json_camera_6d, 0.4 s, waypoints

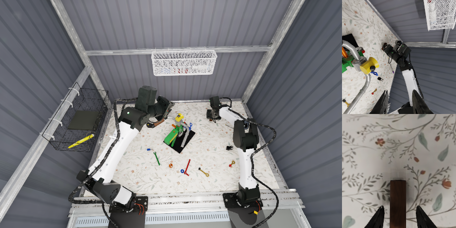R 316 19 1101, 9 19 98, 99 11 -12, 44. L 1 -37 695, 60 -17 78, 43 -75 -50, 34. Camera 898, -1 -64 -77
{"right": {"position": [0.316, 0.019, 1.101], "rotation": [0.126, -0.977, 0.174, 0.987, 0.107, -0.116], "gripper": 0.044}, "left": {"position": [0.001, -0.037, 0.695], "rotation": [-0.674, -0.636, 0.376, 0.432, -0.752, -0.498], "gripper": 0.034}}

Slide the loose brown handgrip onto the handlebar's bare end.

{"right": {"position": [0.317, 0.016, 1.124], "rotation": [0.126, -0.981, 0.149, 0.988, 0.109, -0.113], "gripper": 0.043}, "left": {"position": [0.001, -0.037, 0.695], "rotation": [-0.673, -0.636, 0.376, 0.433, -0.752, -0.497], "gripper": 0.034}}
